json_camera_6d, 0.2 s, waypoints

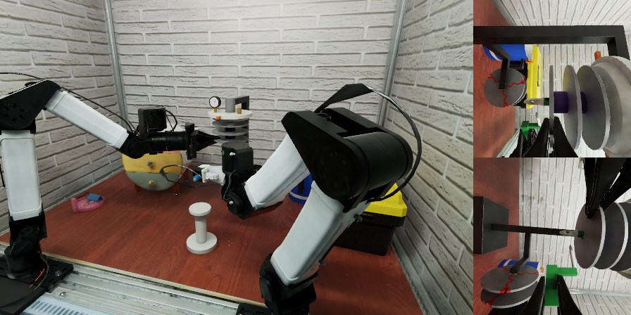R 6 17 721, 5 -29 95, -8 -95 -29, 13. L -65 -55 777, 98 -6 20, 1 -95 -32, 4. Camera 462, 0 -95 -32
{"right": {"position": [0.006, 0.017, 0.721], "rotation": [-0.996, 0.059, 0.073, -0.078, -0.954, -0.290], "gripper": 0.013}, "left": {"position": [-0.065, -0.055, 0.777], "rotation": [-0.211, -0.314, 0.926, 0.008, -0.948, -0.320], "gripper": 0.004}}

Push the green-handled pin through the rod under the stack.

{"right": {"position": [0.002, -0.002, 0.721], "rotation": [-0.997, 0.044, 0.062, -0.063, -0.940, -0.336], "gripper": 0.000}, "left": {"position": [-0.065, -0.055, 0.777], "rotation": [-0.211, -0.314, 0.926, 0.007, -0.947, -0.320], "gripper": 0.000}}
